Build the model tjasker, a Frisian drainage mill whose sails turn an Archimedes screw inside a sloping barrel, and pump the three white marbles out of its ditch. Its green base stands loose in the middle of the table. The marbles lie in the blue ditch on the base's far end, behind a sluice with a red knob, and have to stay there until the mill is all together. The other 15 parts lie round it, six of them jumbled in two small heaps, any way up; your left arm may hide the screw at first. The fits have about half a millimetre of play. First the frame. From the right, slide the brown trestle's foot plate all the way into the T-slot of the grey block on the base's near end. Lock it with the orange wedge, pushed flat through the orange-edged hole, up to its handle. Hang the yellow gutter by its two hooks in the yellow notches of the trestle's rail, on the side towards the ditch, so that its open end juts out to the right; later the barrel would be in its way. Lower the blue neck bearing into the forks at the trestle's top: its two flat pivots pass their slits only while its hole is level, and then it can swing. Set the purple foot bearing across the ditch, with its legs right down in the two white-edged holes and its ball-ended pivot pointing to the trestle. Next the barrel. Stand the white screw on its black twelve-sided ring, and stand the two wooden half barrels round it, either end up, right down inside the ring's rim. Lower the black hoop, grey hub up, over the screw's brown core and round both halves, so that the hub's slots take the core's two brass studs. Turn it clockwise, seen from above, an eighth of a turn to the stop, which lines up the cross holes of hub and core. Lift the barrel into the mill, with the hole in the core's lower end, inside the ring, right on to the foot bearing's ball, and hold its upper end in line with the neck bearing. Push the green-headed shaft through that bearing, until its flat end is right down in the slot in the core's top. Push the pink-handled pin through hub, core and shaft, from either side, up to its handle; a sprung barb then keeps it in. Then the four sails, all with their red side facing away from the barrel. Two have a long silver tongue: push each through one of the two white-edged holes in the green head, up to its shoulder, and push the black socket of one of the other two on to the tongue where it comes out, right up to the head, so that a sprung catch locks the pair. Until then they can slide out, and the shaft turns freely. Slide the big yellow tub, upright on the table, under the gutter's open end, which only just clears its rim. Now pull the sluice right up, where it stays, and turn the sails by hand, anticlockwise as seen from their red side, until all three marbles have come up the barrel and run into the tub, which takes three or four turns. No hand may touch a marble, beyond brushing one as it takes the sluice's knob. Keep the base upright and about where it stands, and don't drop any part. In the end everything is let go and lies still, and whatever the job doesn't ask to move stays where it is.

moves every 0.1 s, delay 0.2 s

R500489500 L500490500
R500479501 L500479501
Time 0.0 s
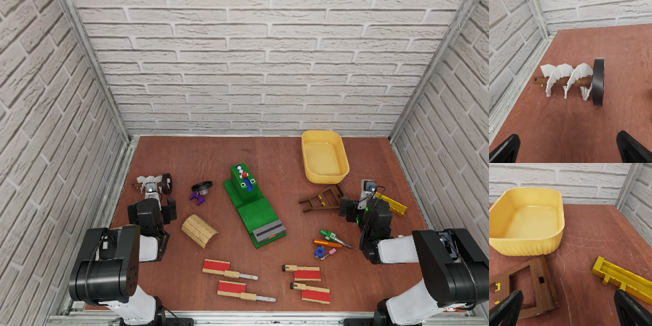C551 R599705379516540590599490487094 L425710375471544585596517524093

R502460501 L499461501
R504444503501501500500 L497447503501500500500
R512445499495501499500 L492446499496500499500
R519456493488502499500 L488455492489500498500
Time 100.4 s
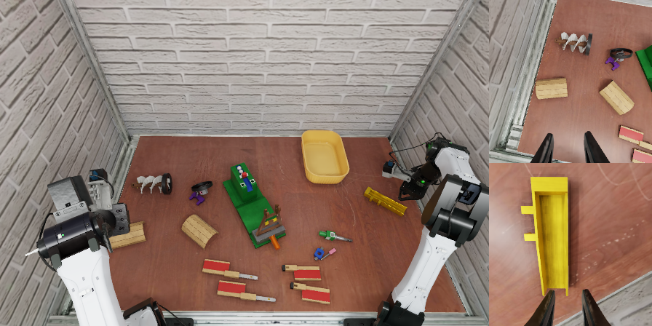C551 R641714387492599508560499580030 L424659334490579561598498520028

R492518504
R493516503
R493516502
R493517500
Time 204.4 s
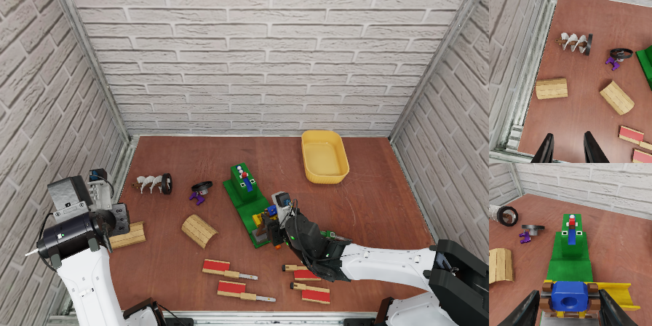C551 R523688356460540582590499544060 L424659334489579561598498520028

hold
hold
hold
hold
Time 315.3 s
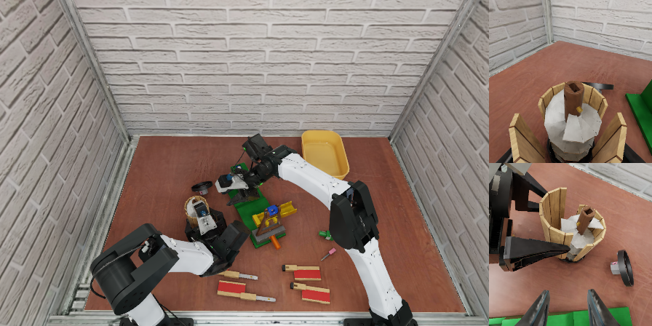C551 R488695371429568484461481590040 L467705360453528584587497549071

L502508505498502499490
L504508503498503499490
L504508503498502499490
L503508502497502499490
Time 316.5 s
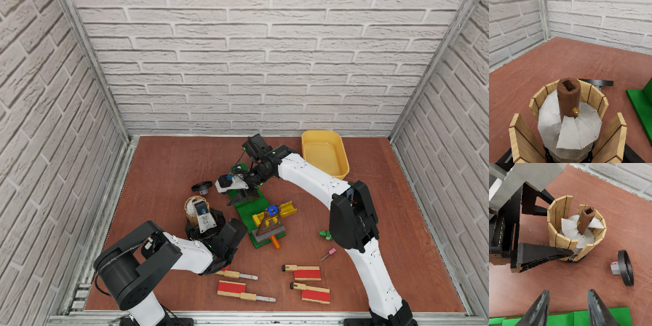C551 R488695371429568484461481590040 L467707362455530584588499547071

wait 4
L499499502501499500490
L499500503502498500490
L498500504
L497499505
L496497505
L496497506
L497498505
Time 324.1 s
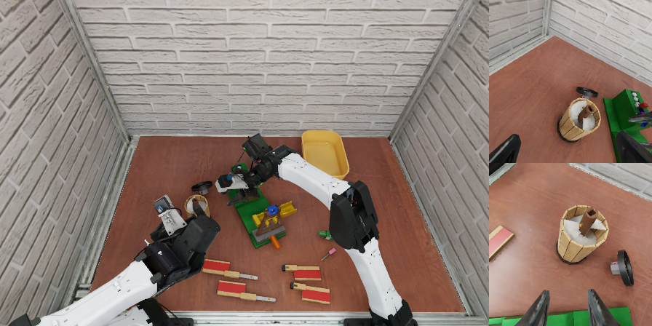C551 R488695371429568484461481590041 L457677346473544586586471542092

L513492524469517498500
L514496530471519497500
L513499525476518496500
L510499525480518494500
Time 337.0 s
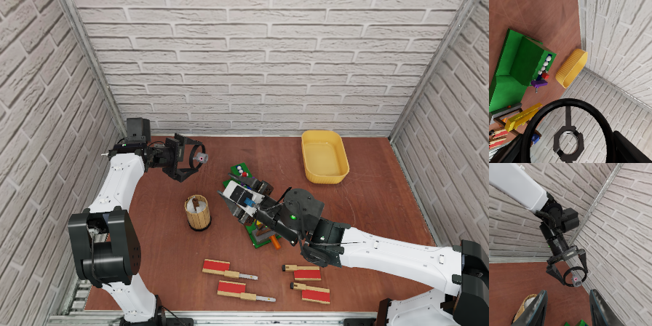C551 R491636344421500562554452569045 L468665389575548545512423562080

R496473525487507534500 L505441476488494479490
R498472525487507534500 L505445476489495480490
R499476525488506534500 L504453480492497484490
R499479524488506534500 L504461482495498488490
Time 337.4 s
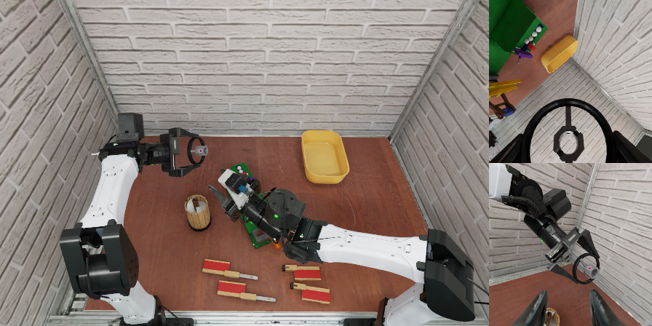C551 R485640350425495566565475572045 L470653384579540546491433573080

R501482524488505534500 L502468487498499492490
R501484524488505534500 L501473489501500495490
R503484523488504534500 L501475491503501496490
R504485523489504534500 L500475492505501497490
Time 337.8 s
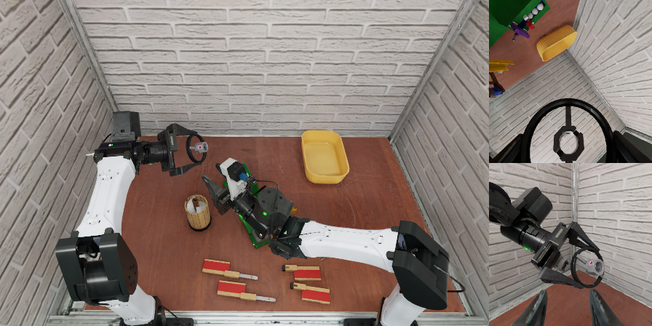C551 R482641357430488570571501571045 L470647381582536545482441579080

R505487522489503534500 L500475492505501498490
R506488521489503534500 L500475492506501498490
R508486515493503527500 L500478493505501498490
R509486514494503525500 L501486495504501499490
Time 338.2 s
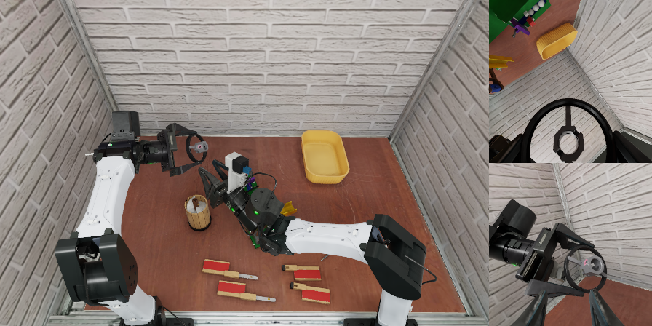C551 R479644363435482574569527567045 L470646381582535545481442579080

R509486512495502524500 L500495498
R509489513495502524500 L500502501
R509491511496502519500 L500503502
R508492510497502517500 L500503502
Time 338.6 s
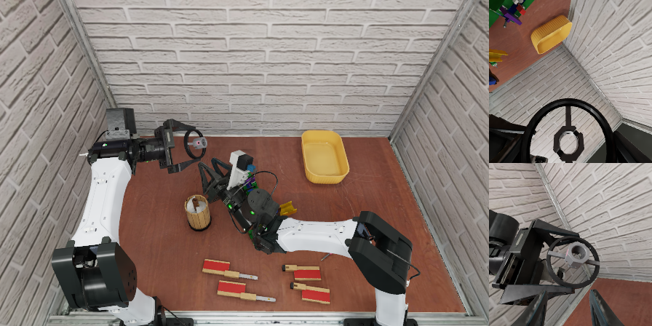C551 R479645367439477576563544564045 L471640379583532546481439577080

R508490509498502517500 L499503502
R508490510498502518500 L500503502
R508492509498503515500 L500503501
R508492508498503514500 L500503501
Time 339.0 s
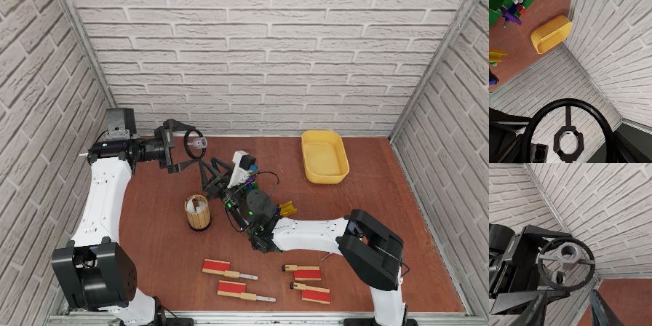C551 R479646369442474577557554562045 L471640379583532546481439577080

R508491507498502513500 L500503501
R508490506499502512500 L500503501
R508490505500503509500 L500503501
R508491504501503508500 L499503501
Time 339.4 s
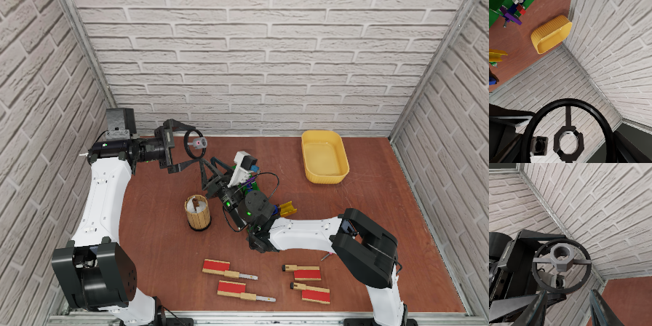C551 R479647371444472578553560560045 L471640379583532546481439577080

R508490504501503507500 L500503501
R507491503501503506500 L500502501
R507492503501503506500 L500502501
R506493503501502505500 L500503501
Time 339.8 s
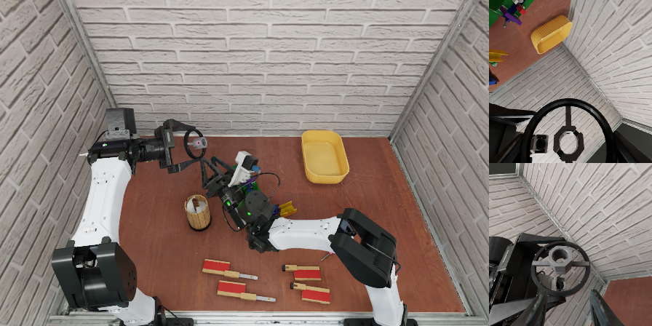C551 R479647371445471579552562559045 L471640379583532546481439577080

R504495502501501503500 L500502501
R503497502 L499502501
L500502501
L500502501
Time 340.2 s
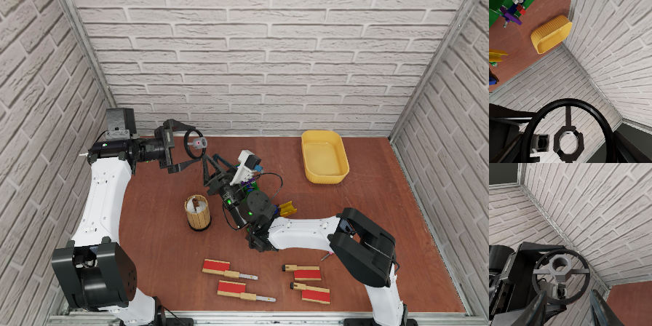C551 R481645372449468579550564558045 L471640379583532546481439577080

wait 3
R497496498500498499500
R495492497500496499500
R494491499500496499500
R493492501500496499500
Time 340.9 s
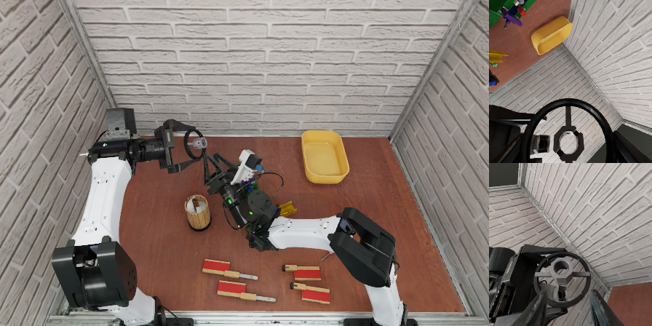C551 R481644372449467579550564559045 L470641379583532546481439577080

R492492505500497499500
R490493508
R488497510499498498500
R487504510499498496500
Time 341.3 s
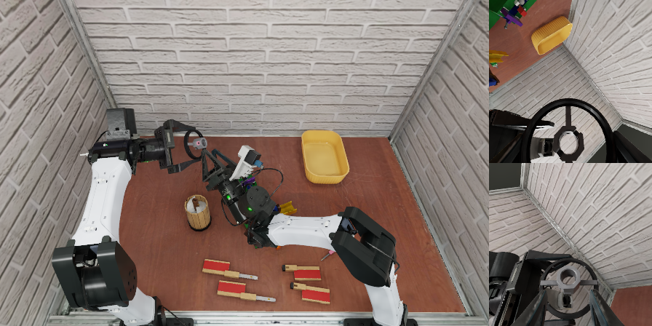C551 R480640373449465578547565560045 L470641379583532546481439577080

R487509508498497495500
R488509507498497495500
R489506506498497496500
R489504506499498496500
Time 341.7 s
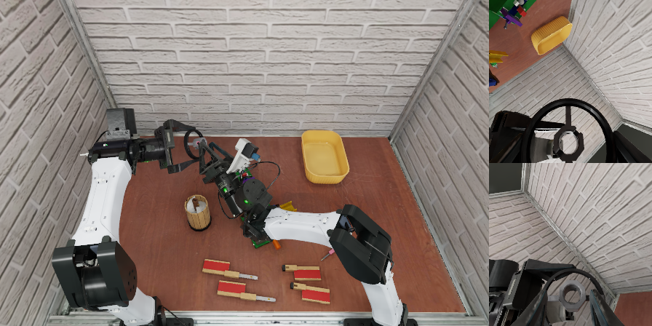C551 R478638377449465578547565560045 L470641379583532546481439577080

R490506504499498496500
R491507504499498496500
R491508504499498496500
R492507503499498496500
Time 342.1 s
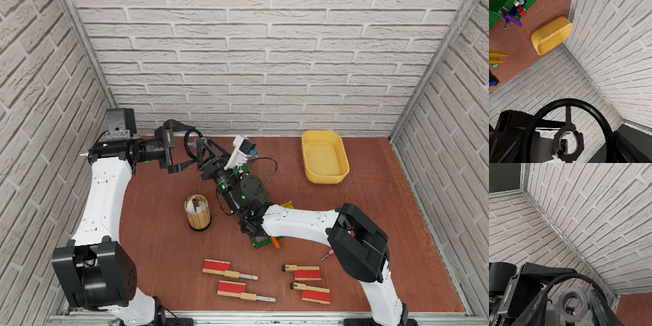C551 R477637378449465578547565560045 L470641379583532546481439577080

R493506501499498496500
R494507500499498496500
R494506500499498497500
R495506499499498497500
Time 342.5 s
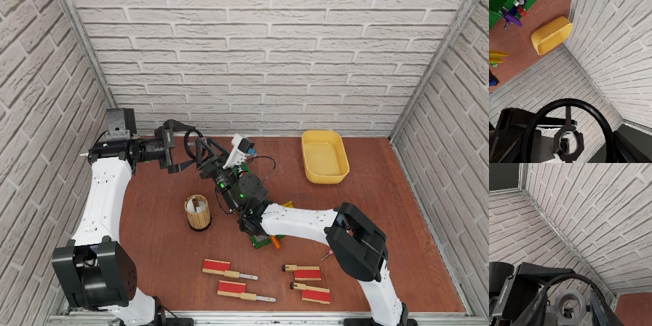C551 R476638379449466579548565559045 L470641379583532546481439577080

R495506499500498497500
R495505499500498497500
R496504500
R498504500
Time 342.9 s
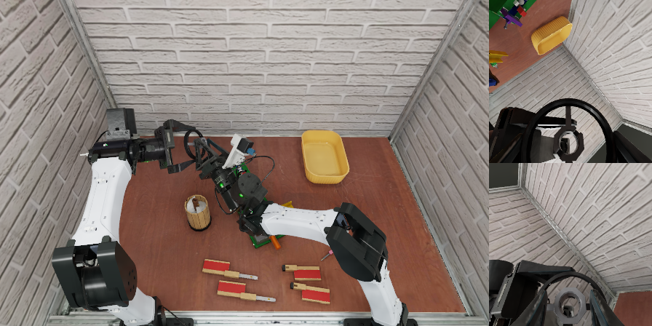C551 R475638379447467578548565560045 L470641379583532546481439577080

R499502500
hold
hold
hold
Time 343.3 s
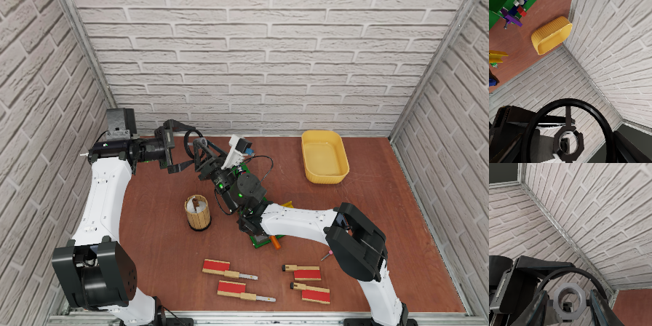C551 R474639379446468578548564560045 L470641379583532546481439577080

R501500501500500500460
R501500500500500500460
R500500500500500500473
R500500499500500500473
R500499499500500500473
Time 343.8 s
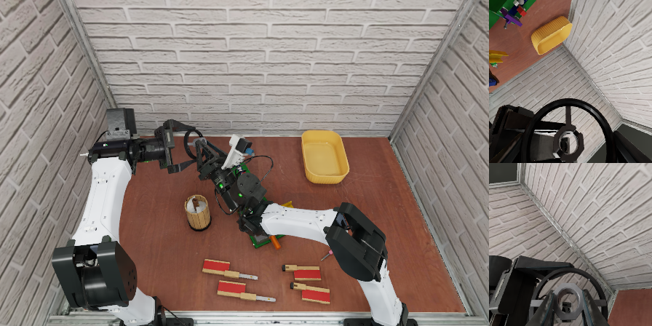C551 R475639379446468578548564560028 L470641379583532546481439577080

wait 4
L500500500500500500514
L500500500499500500514
L499500500500500500513
hold
hold
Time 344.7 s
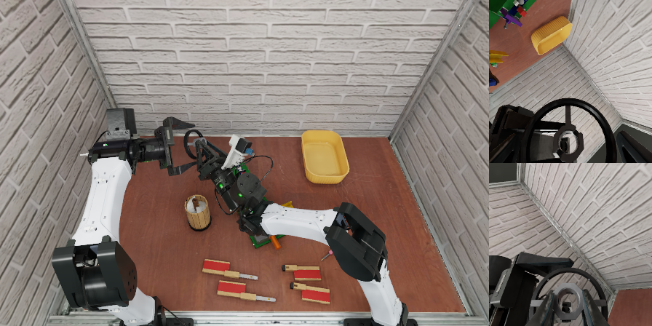C551 R475639379446468578548564560028 L470641379583532546481439577093

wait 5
R501499500 L495498497
R501500501 L490496495
L483493491
L479488487
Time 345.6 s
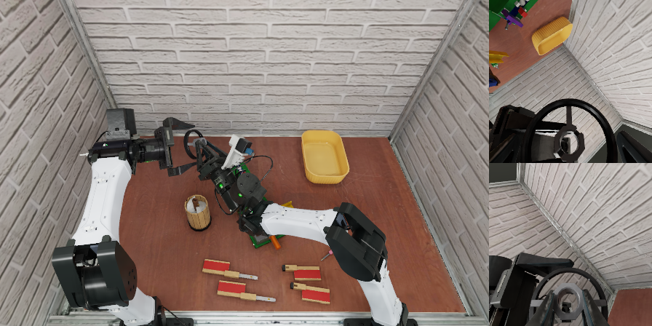C551 R475639379446468578548564560028 L470642379582533546481439577093

R501500501 L476491486506503501500
R501501501 L475497486510505503500
L479511490515507505500
R502501501 L484519495519508507500
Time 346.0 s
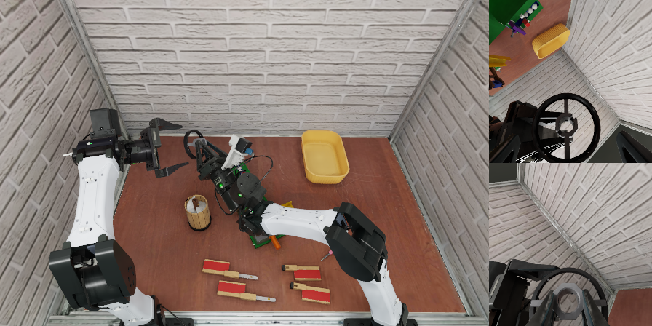C551 R475639379446468578548564560028 L461640377581533549481437575093

R502502501 L489524497522509509500
R502502501 L490526499524508510500
R501502501 L488524500527508511500
L487523500529507512500
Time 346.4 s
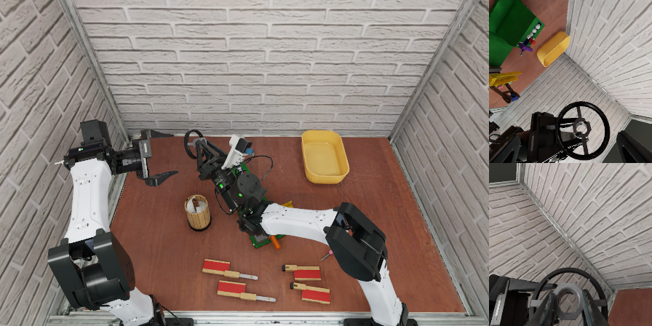C551 R475640380446468578549564560028 L455649375580533549489426567093

R496503501501499496490 L488520499530507513500
R490506503502498491490 L489519498530507513500
R482512505503497484490 L490517496531507514500
R475516507503495479490 L490516495532507514500
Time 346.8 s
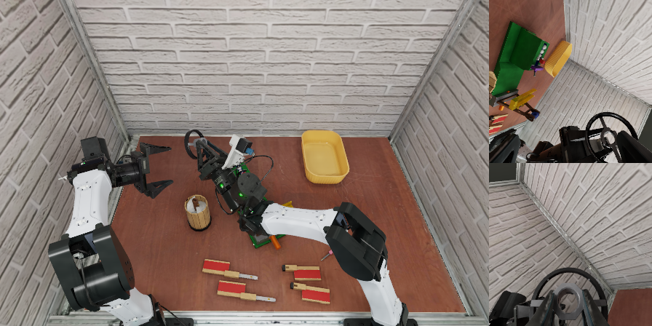C551 R475640380445468578549563560028 L450661375579532552501414551093

R471520508504494475490 L491515494532507515500
R469524507504492473490 L491514493532507516500
R470529506504491472490 L492513492532506516500
R471531504504490472490 L493513490531506516500
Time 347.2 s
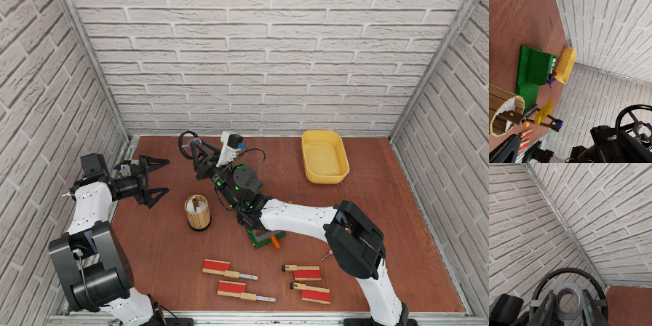C551 R470642382437475574556552565028 L446672373578530555514406531093

R473532502504490472490 L494512489531506516500
R474532501504489473490 L494511490532506517500
R477532500505488473490 L495512489531506518500
R479533499505487474490 L496512488531506518500
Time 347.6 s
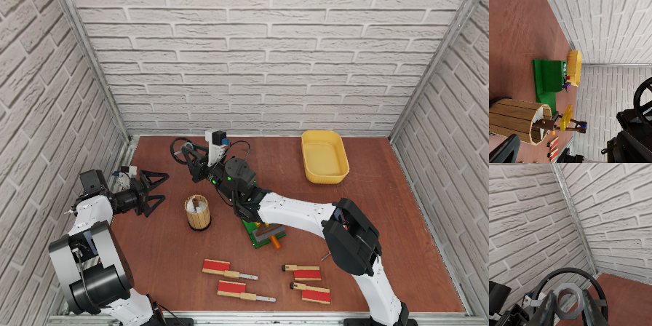C551 R463649383426489566560534573028 L443682370576528558528405510093

R482534498504486474490 L497511487531506518500
R483533496504485475490 L498510486531506518500
R486533493504484476490 L499509485530506519500
R488533491503483477490 L499509485530505519500
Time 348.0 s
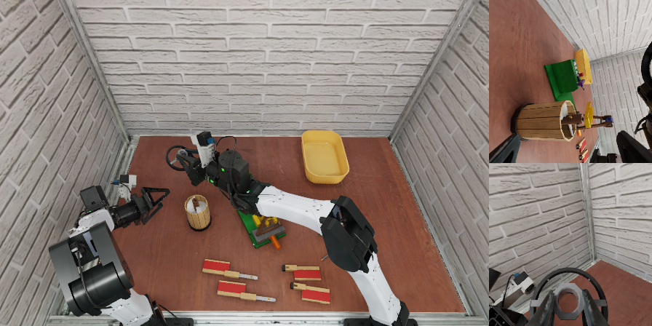C551 R458656383417504556556516581028 L441691365574527562542410488093

R491534489503482478490 L501508484530505519500
R493534488503481478490 L502509483530505519500
R496533486502479479490 L503507484530505520500
R498532484501478480490 L503505485529506520500
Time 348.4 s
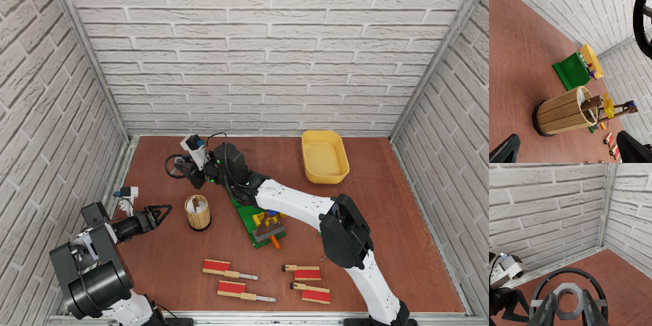C551 R455663382412520542544502590028 L441699359572525565555423469093

R502530481501477482490 L504502488529506520500
R505530478500476483490 L505500491529507520500
R507528475499475485490 L509499494529509519500
R509526474498474486490 L510497498528510518500
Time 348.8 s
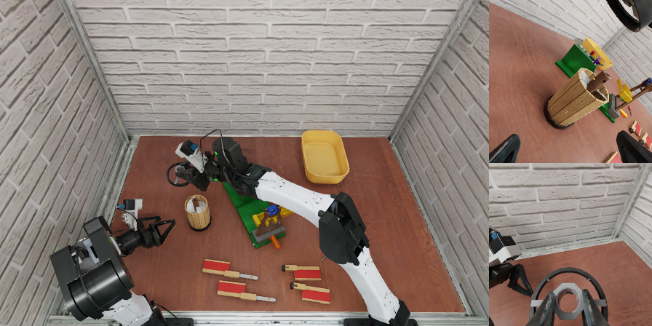C551 R455670379409534525524494597028 L442704355570524568566442452093

R513524471496474489490 L511496499528510517500
R516522469495473490490 L512498498526510516500
R513518474495480493490 L510496498520509511500
R510519479496484495490 L510495500519509510500
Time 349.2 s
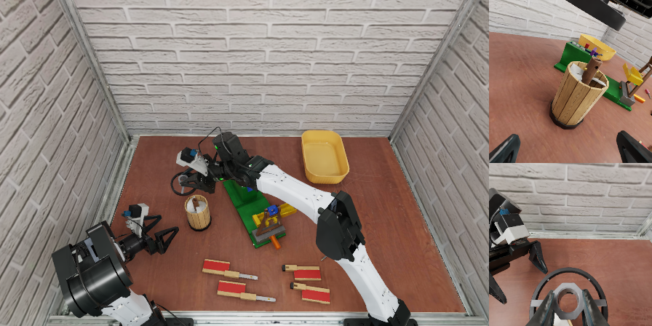C551 R457675373410544504500492600028 L443706354570520568571467437093

R508521481495487496490 L512496500518509510500
R507522484496489497490 L513497500517508509500
R505521489496492497490 L514497501514507506500
R504520492496495497490 L512496503511506504500
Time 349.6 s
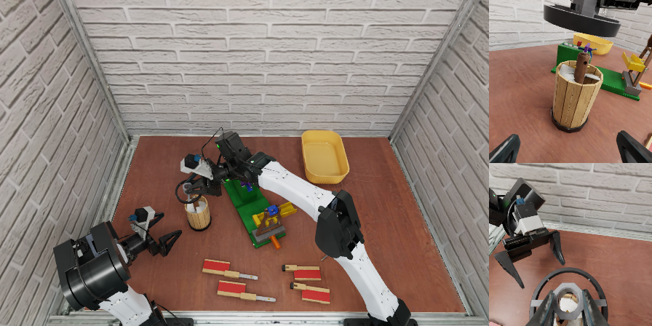C551 R460677369412547490485494599028 L445707354572518566569485429093

R502517494496497497490 L511494505508506503500
R502516494496498497490 L510493505507505502500
R502514495496498497490 L508495504505504501500
R501513495496498498490 L507496505503503500500
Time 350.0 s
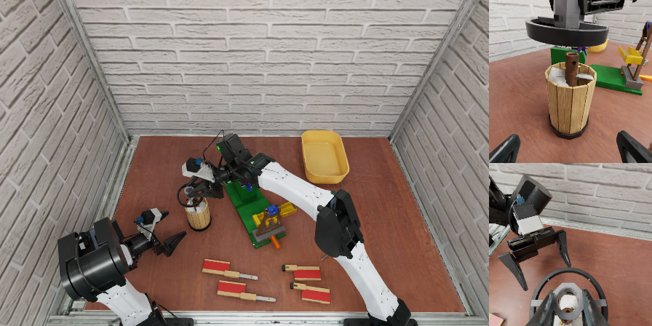C551 R461680367413547486481494598028 L448707356575516564566496425093

R501510496496498498490 L507496505502502499500
R501510496496498498490 L506496504
R501510496496499498490 L503497502
R501510497497499498490 L502498501
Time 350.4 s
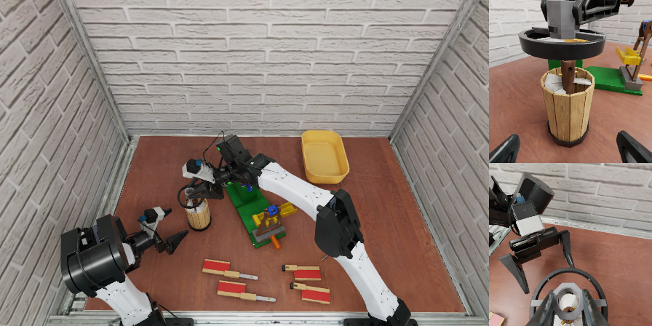C551 R461681367413547485480495598028 L450707357577515562563499423093

R501509497497499498490 L502499500
R501508497497499498490 L502500499
R501506498 L503500499
L502501499
